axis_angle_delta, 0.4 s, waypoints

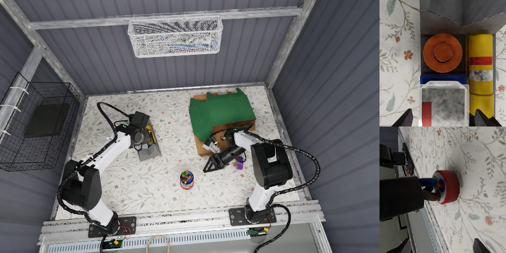R 198 -128 75, -35 79 -50, 31 -41 -86, 61. L 374 189 87, 40 12 -91, 27 -96 -1, 62. Camera -87 -37 962, 51 -2 -86, -7 -100 -1

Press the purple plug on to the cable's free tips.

right position: 0.0 0.0 0.0; rotation: -0.79 0.62 0.03 0.1; gripper: 6.0
left position: -0.3 0.9 7.6; rotation: -0.82 -0.45 -0.35 1.3; gripper: 6.1
